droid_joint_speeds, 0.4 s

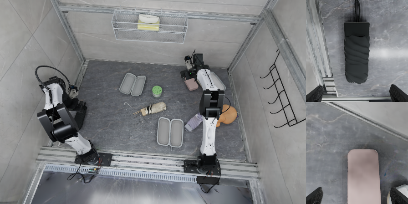R joints 5 138 123 -40 -5 -19, 598 -235 85, 54 14 -83, 40 -91 11, 93. L joints 32 92 74 -73 0 33, 241 456 111, -1 -1 -100, 0 -100 1, 93. Camera -180 -24 985, 51 2 -86, 7 -100 2

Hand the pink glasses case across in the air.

[-0.01, 0.03, 0.03, 0.00, 0.01, -0.01, 0.00, 0.00, 0.00, 0.00, 0.00, 0.00, 0.00, 0.00]
